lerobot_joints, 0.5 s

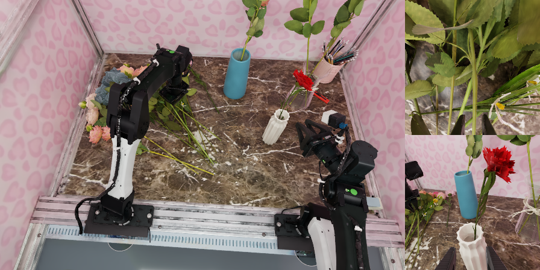R joints -12 30 21 -2 -37 0, 257 -253 234, 89 44 -15, 42 -90 -14, 32. L joints -19 131 114 -72 -6 -71, 431 175 69, 5 9 -99, 79 -61 -1, 18. Camera -122 28 871, 46 3 -89, 6 -100 0
{"right_j1.pos": -11.7, "right_j2.pos": 29.5, "right_j3.pos": 20.5, "right_j4.pos": -1.9, "right_j5.pos": -37.3, "right_j6.pos": 0.3, "right_grip.pos": 35, "left_j1.pos": -18.5, "left_j2.pos": 131.0, "left_j3.pos": 114.5, "left_j4.pos": -72.0, "left_j5.pos": -5.7, "left_j6.pos": -71.0, "left_grip.pos": 20}

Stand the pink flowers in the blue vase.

{"right_j1.pos": -11.7, "right_j2.pos": 29.5, "right_j3.pos": 20.5, "right_j4.pos": -1.9, "right_j5.pos": -37.3, "right_j6.pos": 0.3, "right_grip.pos": 35, "left_j1.pos": -17.7, "left_j2.pos": 132.5, "left_j3.pos": 111.4, "left_j4.pos": -67.6, "left_j5.pos": -5.6, "left_j6.pos": -70.1, "left_grip.pos": 19}
